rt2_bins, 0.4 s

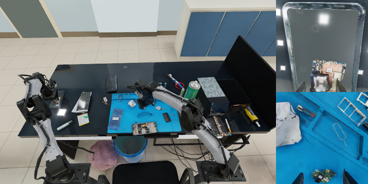R 410 -7 24, 22 15 -96, 55 -84 -1, 50. L 485 647 17, 18 3 -98, 7 -100 -2, 37. Camera -126 17 821, 64 1 -77, -1 -100 -2

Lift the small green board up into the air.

0 128 128 127 128 128 128 113 129 129 157 134 118 128 153
